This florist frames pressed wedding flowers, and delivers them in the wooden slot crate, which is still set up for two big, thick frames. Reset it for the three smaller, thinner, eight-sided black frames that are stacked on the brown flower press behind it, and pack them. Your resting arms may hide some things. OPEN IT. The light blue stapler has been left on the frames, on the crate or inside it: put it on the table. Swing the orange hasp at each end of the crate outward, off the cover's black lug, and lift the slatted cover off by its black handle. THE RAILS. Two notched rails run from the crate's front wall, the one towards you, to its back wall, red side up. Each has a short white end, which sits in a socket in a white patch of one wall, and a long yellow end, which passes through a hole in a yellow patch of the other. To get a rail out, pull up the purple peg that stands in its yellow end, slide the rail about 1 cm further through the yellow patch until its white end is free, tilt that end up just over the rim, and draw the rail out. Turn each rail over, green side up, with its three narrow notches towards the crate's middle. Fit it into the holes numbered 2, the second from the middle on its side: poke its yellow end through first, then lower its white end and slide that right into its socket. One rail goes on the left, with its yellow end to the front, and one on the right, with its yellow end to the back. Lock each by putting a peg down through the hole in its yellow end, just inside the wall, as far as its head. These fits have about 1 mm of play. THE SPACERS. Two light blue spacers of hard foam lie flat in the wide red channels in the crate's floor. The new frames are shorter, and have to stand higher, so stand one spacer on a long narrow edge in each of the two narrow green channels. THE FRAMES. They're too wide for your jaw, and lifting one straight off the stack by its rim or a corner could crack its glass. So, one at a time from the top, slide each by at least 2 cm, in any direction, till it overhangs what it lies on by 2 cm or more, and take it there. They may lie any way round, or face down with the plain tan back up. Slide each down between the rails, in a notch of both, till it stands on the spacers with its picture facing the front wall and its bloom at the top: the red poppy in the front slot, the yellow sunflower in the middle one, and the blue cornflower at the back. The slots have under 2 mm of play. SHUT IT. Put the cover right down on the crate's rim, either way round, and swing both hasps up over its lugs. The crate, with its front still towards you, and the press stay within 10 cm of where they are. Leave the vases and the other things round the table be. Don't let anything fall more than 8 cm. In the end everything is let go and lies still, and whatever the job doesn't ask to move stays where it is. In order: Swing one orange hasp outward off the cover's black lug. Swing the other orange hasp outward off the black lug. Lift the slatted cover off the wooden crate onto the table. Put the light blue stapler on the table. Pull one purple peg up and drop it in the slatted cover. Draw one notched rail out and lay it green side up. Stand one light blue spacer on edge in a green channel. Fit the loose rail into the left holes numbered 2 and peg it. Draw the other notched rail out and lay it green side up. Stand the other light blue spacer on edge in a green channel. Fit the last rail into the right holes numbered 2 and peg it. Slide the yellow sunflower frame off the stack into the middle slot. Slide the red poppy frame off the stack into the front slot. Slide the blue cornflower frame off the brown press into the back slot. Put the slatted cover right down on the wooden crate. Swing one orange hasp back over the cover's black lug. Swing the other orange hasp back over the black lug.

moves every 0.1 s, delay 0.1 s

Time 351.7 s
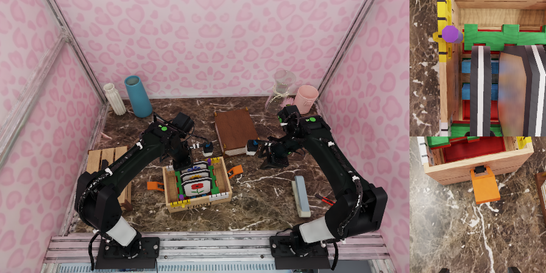C556 R549691345454589504502497600043 L483699348530595504515500401012

L500502501500500500514
L500502501500500500514
L500502501500500500512
L498500498
L497500496497500501500
L497500496497500501500
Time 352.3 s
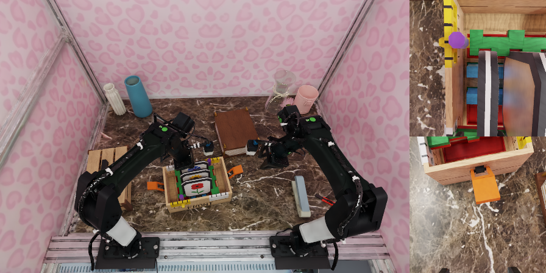C556 R549691345454589504502497600043 L484699349531595506515502401025

R494507505499494505465 L491486496497500501500
R487515509498488510465 L487472497
R487515508498489510483 L490472499
R485521509498488512500 L483474502499496499525
R484522510500488514500 L475479502498493500525
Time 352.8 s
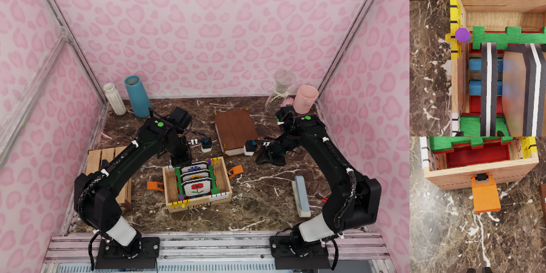C556 R546695347448585498494499600007 L481693349530595506515502401037

R483529509500489512500 L465484507499487498512
R484535507501492509500 L461486511502483496500
R488527505502495506500 L469490507502486496500
R488526506503496505500 L469494505502485495500
R487529508502497504500 L468497508502482494500
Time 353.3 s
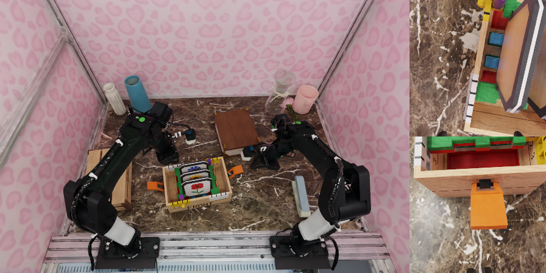C556 R543706348441581493488499599007 L468690353529595511531501405049

R488528505501497503500 L472498507502484495500
R491519504500498503500 L471497508504483494500
R493507505501499503500 L470497508505482494500
R494502504 L474497506504484494500
R495502501 L471496507505482494500
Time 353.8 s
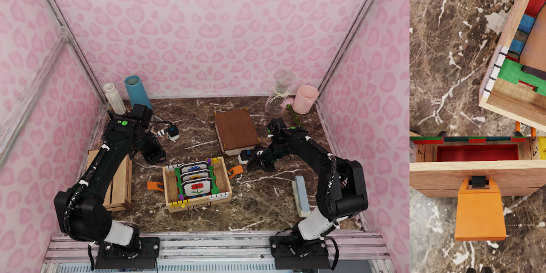C556 R541713349440580495486497599007 L455692355528594518551501414049

R496503499 L469497506506481494500
R496503499 L474497504505484495500
R496503499 L472497503506483495500
R497503498 L469497503507481494500
R498501499 L474498502506484495500
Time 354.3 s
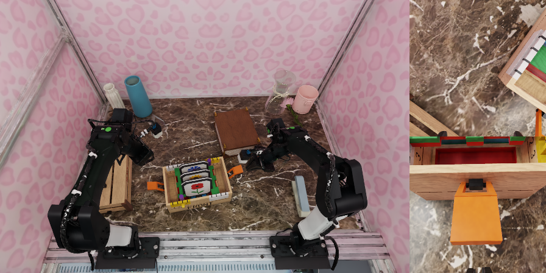C556 R540713350439579494486497599007 L441693355526592529571502429049

L471498501506483495500
L470498501507482495500
L475499500506485496500
L472498498507483496500
L470499497508481496500
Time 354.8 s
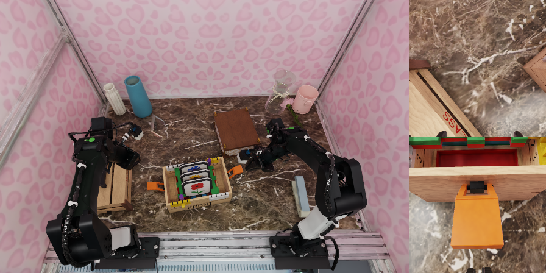C556 R540713350439579493486497599007 L430695354521591536583503445049

L475499498507484496500
L473499497507483497500
L471499496508481497500
L463502490509477496500
L462502487509476497500
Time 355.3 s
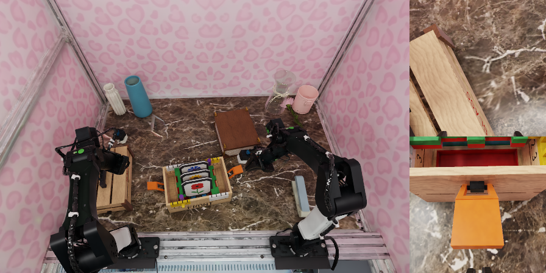C556 R540713350439579493486497599007 L418698350513589545594503467049

L475499494509484498500
L479499496508486498500
L480499496508486498500
L478500493508485498500
L485498496507489499500
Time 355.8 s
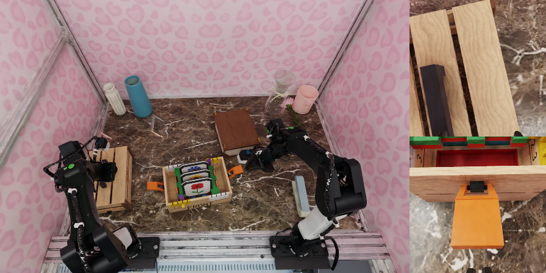C556 R540713350439579493486497599007 L406701343502586551600502492049

L489496498507491499500
L490496499507492500500
L489498497507492500500
L490498498506492500500
L490497499506493500500
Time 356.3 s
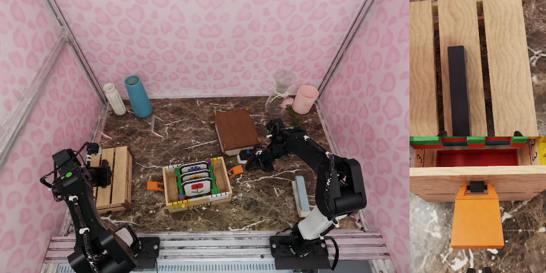C556 R540713350439579493486497599007 L402702340497584554600502503049

L491497500506494500500
L490497499506494500500
L492496499506494500500
L494495501505496500500
L496495503505497500500
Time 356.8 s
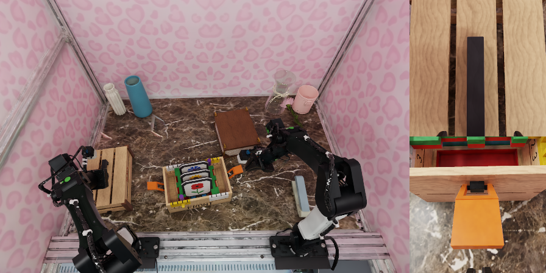C556 R540713350439579493486497599007 L400703339493583555600502509049

L497495504505498500500
L498495504504498500500
L498495503504499500500
L498495503504499500500
L498496503504499500500
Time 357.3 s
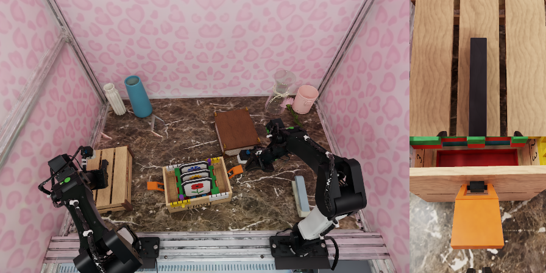C556 R540713350439579493486497599007 L399702339493583556599502510049

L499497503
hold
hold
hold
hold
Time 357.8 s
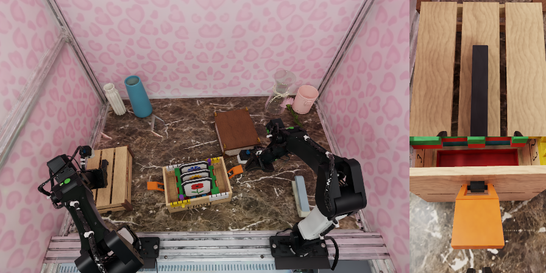C556 R540713349439579493486497599007 L399701340493581558599501511049

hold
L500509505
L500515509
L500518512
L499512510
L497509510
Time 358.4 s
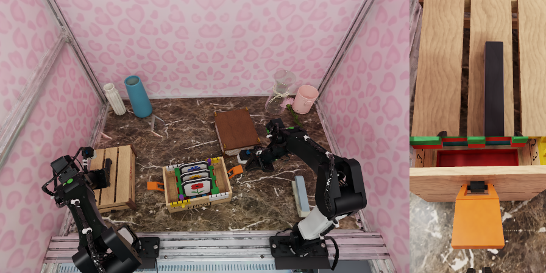C556 R540713349439579493486498599007 L400706342494581558599499511049

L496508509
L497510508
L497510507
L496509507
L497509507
